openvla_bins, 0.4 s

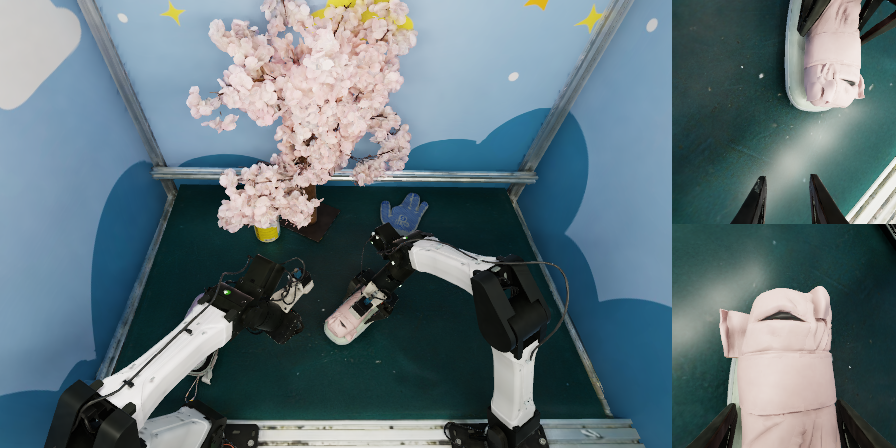R 54 211 902, -59 69 42, -69 -70 18, 73. L -94 223 812, 41 38 83, 74 39 -55, 30. Camera 891, 3 -63 -78

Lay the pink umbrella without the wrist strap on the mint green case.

146 101 107 127 130 128 234 104 127 95 117 80 132 86
